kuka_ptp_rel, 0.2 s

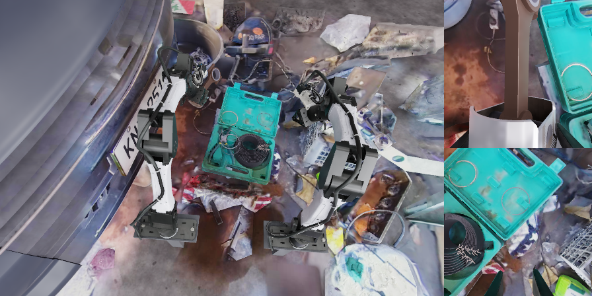R joints -9 101 84 -49 -26 -36, 420 -220 483, 43 38 -82, 56 -82 -9, 25. L joints -3 119 103 -47 11 17, 509 179 455, 45 -20 -87, -38 -93 2, 69. Camera -186 33 1276, 49 3 -87, 8 -100 1

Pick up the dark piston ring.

R: PTP_REL {A1 0.33, A2 3.88, A3 1.61, A4 1.69, A5 -1.88, A6 -2.77}
R: GRIP(24.5)
L: PTP_REL {A1 0.52, A2 -0.06, A3 -0.08, A4 -0.71, A5 -0.77, A6 -2.76}
L: GRIP(28.7)
